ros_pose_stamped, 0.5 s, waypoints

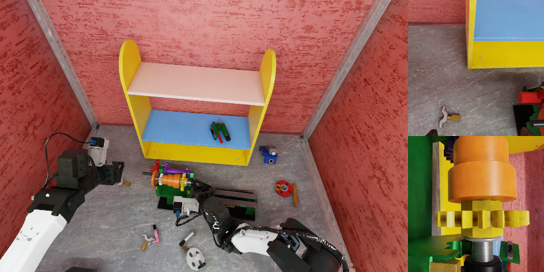R 332 -7 158, 87 46 -20, 25 -4 97, 27. L 336 274 261, 82 -13 -56, -9 -99 10, 63. Camera -60 -33 882, 66 0 -75, 4 -100 3
right_pose: {position: {x: 0.3316, y: -0.0074, z: 0.1580}, orientation: {x: 0.449, y: 0.632, z: 0.563, w: 0.286}}
right_gripper: {position: 0.0267}
left_pose: {position: {x: 0.3361, y: 0.2743, z: 0.2612}, orientation: {x: 0.884, y: -0.016, z: 0.462, w: 0.063}}
left_gripper: {position: 0.0632}

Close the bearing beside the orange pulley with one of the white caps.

right_pose: {position: {x: 0.3276, y: -0.0095, z: 0.1360}, orientation: {x: 0.449, y: 0.638, z: 0.559, w: 0.281}}
right_gripper: {position: 0.0000}
left_pose: {position: {x: 0.3362, y: 0.2740, z: 0.2609}, orientation: {x: 0.883, y: -0.015, z: 0.464, w: 0.066}}
left_gripper: {position: 0.0633}
